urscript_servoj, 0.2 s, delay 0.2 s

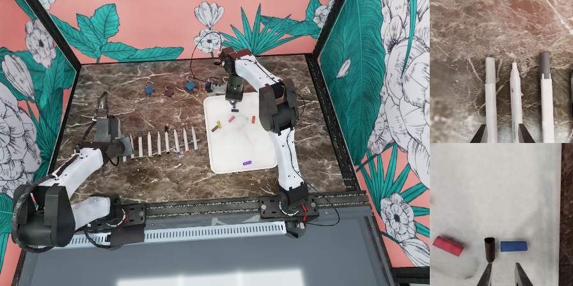R joints 21 133 116 -70 0 -59, 440 -146 54, 7 2 -100, 98 -19 6, 21. L joints -10 64 27 -23 -6 -14, 257 295 46, 50 6 -86, 15 -99 2, 29. Camera -193 -45 888, 47 -1 -88, -6 -100 -2
servoj([0.3670, 2.3193, 2.0306, -1.2152, 0.0086, -1.0310]) # right
rq_move(195) # right
servoj([-0.1709, 1.1083, 0.4672, -0.3988, -0.1089, -0.2372]) # left
rq_move(174) # left

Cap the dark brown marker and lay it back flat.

servoj([0.3619, 2.3262, 2.0293, -1.2908, 0.0137, -1.0679]) # right
rq_move(197) # right
servoj([-0.4685, 1.1617, 0.5614, -0.4970, -0.2719, -0.4871]) # left
rq_move(171) # left
